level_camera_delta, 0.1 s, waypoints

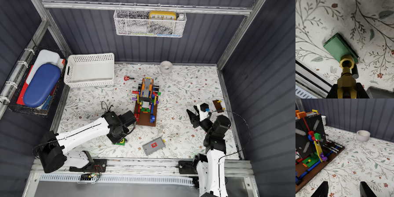R 253 782 366, -47 24 85, 88 1 48, 44. L -139 884 239, -2 100 1, 71 1 70, 26. Camera 981, 1 88 48, 100 -2 0

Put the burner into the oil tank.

R500500500499500500499 L502505500501502500474
